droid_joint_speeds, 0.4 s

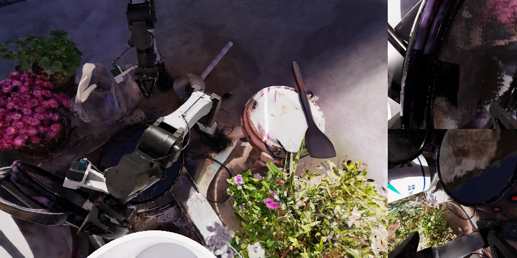R joints 62 83 103 -65 6 92, 188 88 346, 42 57 -71, -36 -61 -71, 85. L joints 22 109 134 -52 28 51, 494 347 422, 91 -13 -40, -36 -75 -56, 95. Camera 332 528 943, -28 -35 -89, -79 61 0

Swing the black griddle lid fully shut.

[-0.23, 0.19, 0.28, 0.27, -0.16, 0.16, 0.10, 0.00, 0.00, 0.00, 0.00, 0.00, 0.00, 0.00]
